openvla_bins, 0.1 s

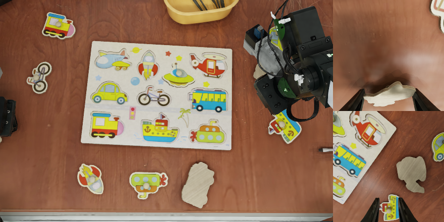R 195 -41 832, -15 7 99, 83 -53 17, 29. L -334 28 855, 4 28 96, 100 3 -5, 68. Camera 850, 1 -30 -96

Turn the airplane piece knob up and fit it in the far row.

126 127 125 129 125 131 82 128 121 118 141 126 129 75
